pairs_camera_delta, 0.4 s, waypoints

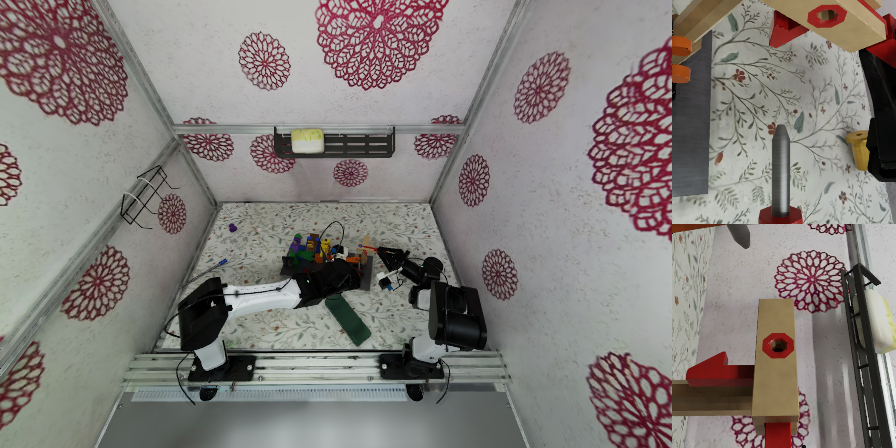R 163 101 832, -77 -49 41, 0 -64 -77, 14. L 82 177 799, 66 -4 75, 70 -30 -64, 13. Camera 887, 0 -64 -77

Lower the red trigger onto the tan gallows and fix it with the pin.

R: position x=+0 y=+0 z=+0 grip=-14 | L: position x=+15 y=-19 z=+3 rotation rx=+2.4 ry=-0.5 rz=-4.2 grip=-13
